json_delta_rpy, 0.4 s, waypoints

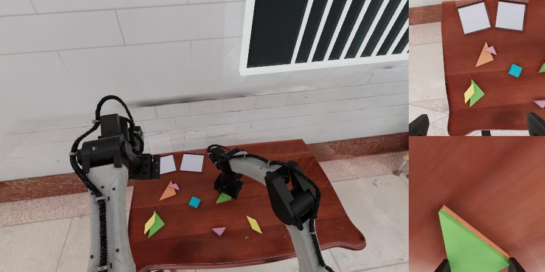R 351 -5 20, 0 1 -100, -51 -86 0, 52. L 277 277 308, 46 1 -89, 2 -100 0, 94. Camera -93 75 824, 70 1 -71, -1 -100 -2

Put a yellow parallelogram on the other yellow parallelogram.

{"right": {"position": {"x": -1.4, "y": -2.8, "z": 39.1}, "rotation": {"roll": -0.1, "pitch": 0.2, "yaw": 0.4}, "grip": 0.71}, "left": {"position": {"x": -3.8, "y": 7.1, "z": -38.6}, "rotation": {"roll": 2.9, "pitch": 4.5, "yaw": -11.4}, "grip": 0.95}}
